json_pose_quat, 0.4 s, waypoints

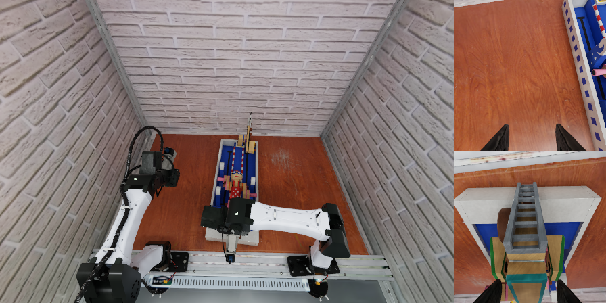R 106 27 171, 28 1 -96, 8 100 3, 51. L 299 286 213, 63 -12 -77, -18 -98 1, 46. Camera -118 50 890, 63 1 -78, 2 -100 1
{"right": {"position": [0.106, 0.027, 0.171], "rotation": [0.139, 0.042, 0.989, 0.011], "gripper": 0.051}, "left": {"position": [0.299, 0.286, 0.213], "rotation": [0.032, 0.937, -0.082, 0.338], "gripper": 0.046}}

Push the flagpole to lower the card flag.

{"right": {"position": [0.135, 0.015, 0.235], "rotation": [0.111, 0.081, 0.990, 0.038], "gripper": 0.052}, "left": {"rotation": [0.031, 0.938, -0.082, 0.335], "gripper": 0.048}}
